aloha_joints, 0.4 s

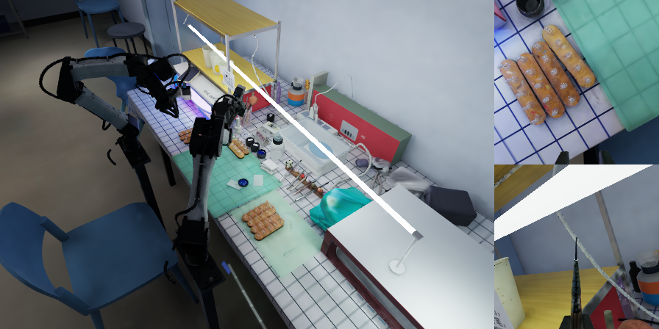R joints 50 146 98 66 18 14, 473 168 210, 82 50 29, 57 -75 -33, 6. L joints -16 53 50 -63 6 14, 196 236 170, 36 -21 -91, -51 -86 0, 19. Camera -133 -806 907, 39 60 -70, 84 -55 -1
[-0.280, 0.933, 0.881, -1.101, 0.105, 0.237, 0.21, 0.865, 2.546, 1.711, 1.145, 0.308, 0.247, 0.06]

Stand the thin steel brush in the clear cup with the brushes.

[-0.280, 0.933, 0.881, -1.101, 0.105, 0.237, 0.21, 0.853, 2.592, 1.738, 1.091, 0.255, 0.220, 0.00]
